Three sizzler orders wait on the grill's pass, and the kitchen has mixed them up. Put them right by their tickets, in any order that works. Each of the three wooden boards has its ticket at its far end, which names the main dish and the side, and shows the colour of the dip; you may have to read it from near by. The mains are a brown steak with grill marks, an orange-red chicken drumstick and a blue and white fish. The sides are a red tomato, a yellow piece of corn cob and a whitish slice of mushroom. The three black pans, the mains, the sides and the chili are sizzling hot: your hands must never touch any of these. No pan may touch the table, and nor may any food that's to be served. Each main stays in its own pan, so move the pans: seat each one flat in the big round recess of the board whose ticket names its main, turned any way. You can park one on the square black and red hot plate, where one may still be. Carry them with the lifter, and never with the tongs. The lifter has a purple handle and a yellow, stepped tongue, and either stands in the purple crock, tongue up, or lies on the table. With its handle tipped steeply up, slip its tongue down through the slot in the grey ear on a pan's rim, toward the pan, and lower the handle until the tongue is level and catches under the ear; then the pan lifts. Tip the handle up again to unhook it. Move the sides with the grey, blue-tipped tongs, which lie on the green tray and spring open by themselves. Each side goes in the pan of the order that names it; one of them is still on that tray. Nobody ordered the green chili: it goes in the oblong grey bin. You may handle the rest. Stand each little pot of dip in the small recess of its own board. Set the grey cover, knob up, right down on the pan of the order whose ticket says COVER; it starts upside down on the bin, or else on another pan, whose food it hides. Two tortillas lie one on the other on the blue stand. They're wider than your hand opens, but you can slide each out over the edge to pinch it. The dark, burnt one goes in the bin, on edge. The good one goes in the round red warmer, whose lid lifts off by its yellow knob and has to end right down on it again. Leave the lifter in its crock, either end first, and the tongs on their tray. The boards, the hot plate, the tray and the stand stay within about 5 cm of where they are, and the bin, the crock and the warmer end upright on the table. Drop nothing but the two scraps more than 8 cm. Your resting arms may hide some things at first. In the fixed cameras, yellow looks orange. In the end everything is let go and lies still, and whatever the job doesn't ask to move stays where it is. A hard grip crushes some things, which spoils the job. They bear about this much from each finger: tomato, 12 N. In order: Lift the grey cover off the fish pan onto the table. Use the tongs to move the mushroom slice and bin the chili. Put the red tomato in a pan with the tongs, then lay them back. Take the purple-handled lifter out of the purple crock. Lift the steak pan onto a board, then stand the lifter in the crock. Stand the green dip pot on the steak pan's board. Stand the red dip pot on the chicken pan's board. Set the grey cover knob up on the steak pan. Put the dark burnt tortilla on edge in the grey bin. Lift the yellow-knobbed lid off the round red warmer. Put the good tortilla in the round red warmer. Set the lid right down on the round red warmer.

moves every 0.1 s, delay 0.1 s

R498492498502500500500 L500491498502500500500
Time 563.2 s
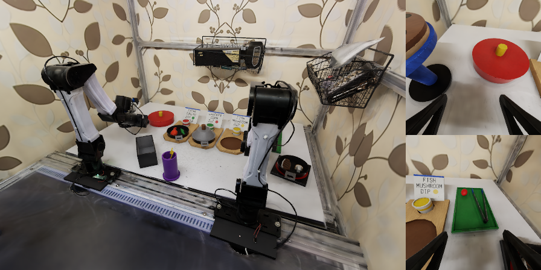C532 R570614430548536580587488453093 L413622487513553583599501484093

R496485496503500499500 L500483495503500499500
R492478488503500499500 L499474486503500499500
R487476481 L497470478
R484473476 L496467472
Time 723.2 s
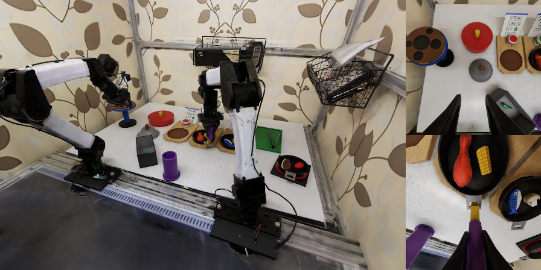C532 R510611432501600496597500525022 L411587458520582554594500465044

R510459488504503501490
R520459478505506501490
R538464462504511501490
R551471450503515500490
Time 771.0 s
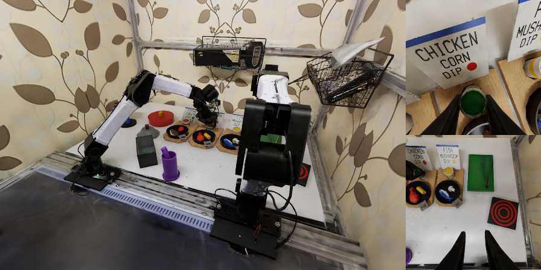C532 R556587404520582553594499466032 L514625481534586538575500434045

L502466502504499495490
L502453503505499493490
R497502504 L501443502506499492490
R493503508501499500500 L500433501506499492490
R485506518 L494429497504499494490
R477507527502498500500 L491426494503499496490
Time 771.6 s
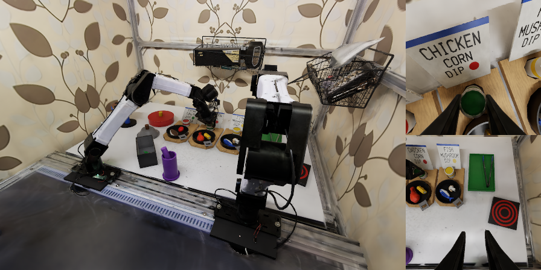C532 R555587405519583553594499467032 L512624481533587537576500434044

R468511539503498500539 L478422491503498496490
R464513547505500499539 L466419490503497496490
R458513556507501499520 L447417488504494495490
R456512561508502499500 L435418487505492494490
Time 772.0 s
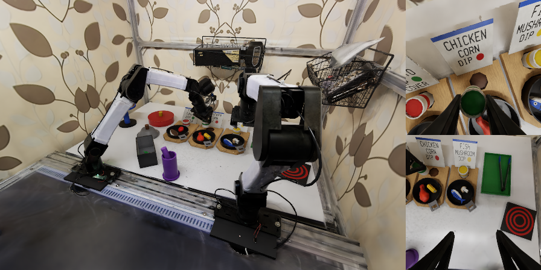C532 R542593415514584552597499475070 L504616479529589536577501436044

R455509565510502499500 L428422486506491493490
R454505568511502500500 L429425488507491493490
R453505568512501500500 L429433488507491493490
R452506567511500500500 L429441487507491494490
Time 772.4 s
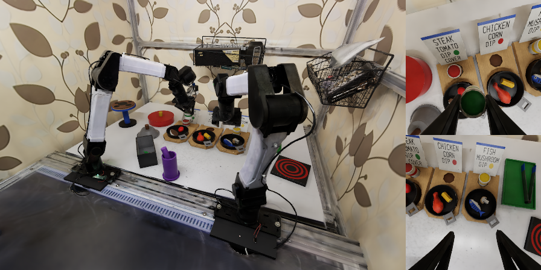C532 R526600434513583554598498479070 L481602476526589538582501443044

R451508565510500500500 L426454485506491495490
R450509565509499500500 L425463484506492495490
R449510564509499500500 L425474484506493496490
R449512562508498500500 L426481484506494496490
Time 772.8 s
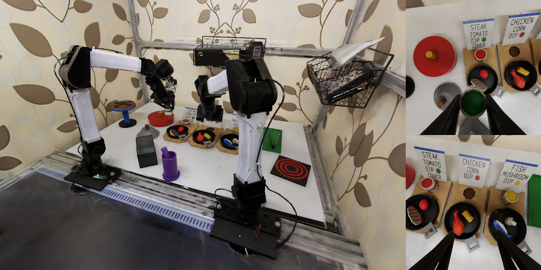C532 R509604454511580560599499483070 L455596472521588542589501454044

R449513560507498499500 L433485485507495495490
R448515559506498499500 L439486487508496495490
R451515555506498499500 L453484490509498495490
R455517548504497498500 L464482494509499495490
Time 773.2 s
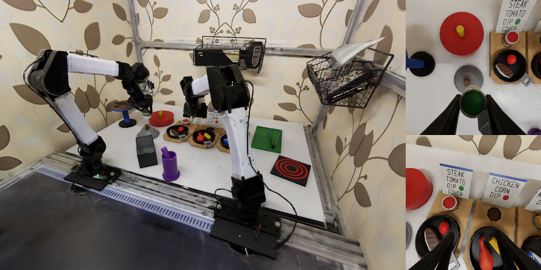C532 R492609475507575565599501488070 L429600468514590542593502465044

R465517536502498497500 L479484497508502496504
R472517528500499496500 L489488499506503497490
R481516516498499496500 L499486500506504497493
R488515508498499496500 L504482501507503496493
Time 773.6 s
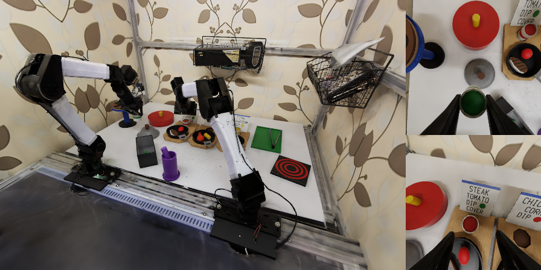C532 R479611490504571570600503491070 L419602466513590542594502467044

R495515499497500496500 L505480502508503496493
R498514497497500496500 L505480502508502496490
R498513497497500496500 L505480502508502496490
R498512497498500496500 L505480502508501496490
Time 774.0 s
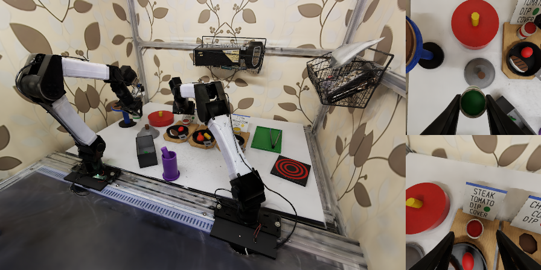C532 R477612492505572569600502491070 L419602466514590541594501466044

R498512497498500496500 L504481501507501497490
R498512496498500496500 L503485501506501497490
R498512496498500497500 L502491501503500498490
R498508498 L502496501
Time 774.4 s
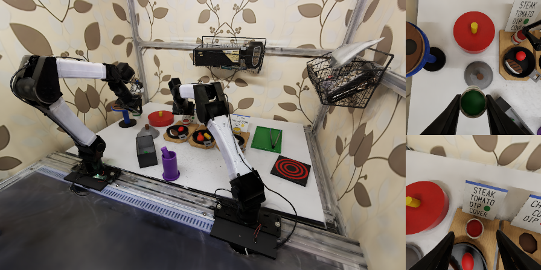C532 R477614491506573569600501491070 L419598466517587546594501465044

R500503499 L502498501
L501498501
R501498501 L500498501
R501498501 L500498501
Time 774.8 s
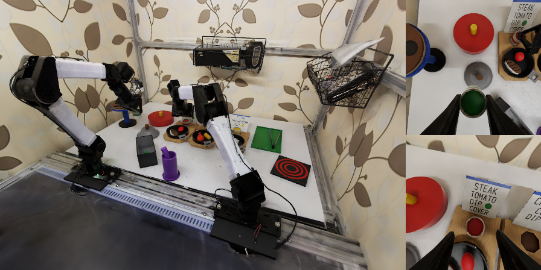C532 R477615491507573568600499491070 L419598466517587547594500465044

L500498501
hold
hold
hold
hold
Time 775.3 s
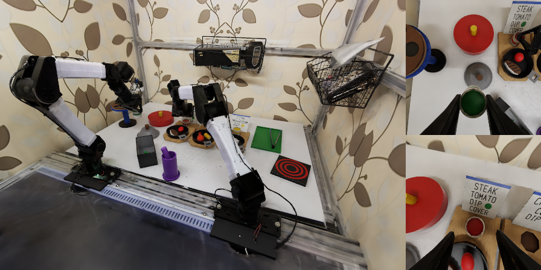C532 R477615491507573568600499491070 L420597467517586547594500465044

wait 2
R502502503
R503506505
R503515509
R501523512
R501529512
R502529511
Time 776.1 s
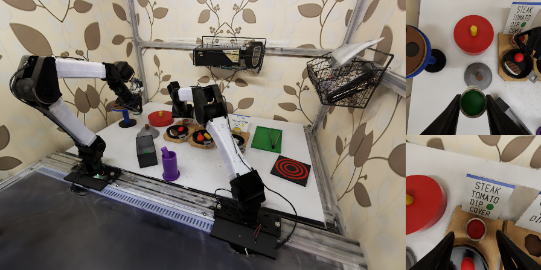C532 R476619492507573568600498491070 L420597467517586547594500465044

R501520508
R500514506
R499509504
R499509502
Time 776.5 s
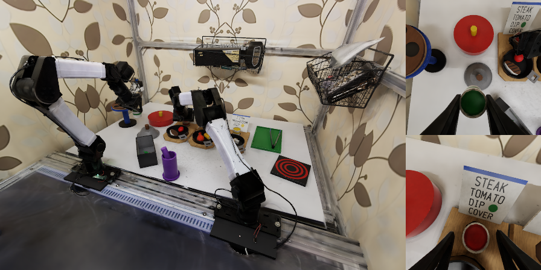C532 R477624494508573568600498491070 L420597467517586547594500465044

R500511500 L500501500500500501504
R501512499 L500501500500500501490
R501512499499500500467 L500501500500500500493
R501512499499500500467 L500501500500500501493
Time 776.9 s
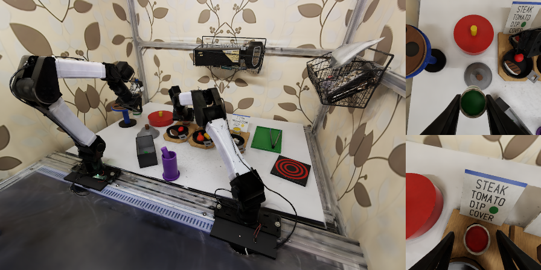C532 R477623495507572569600499491062 L420597467517586547594500465044

R501510499499500500483 L500501500500500501493
R501509499499500501494
R500509499498500501494
R500509498498500501494
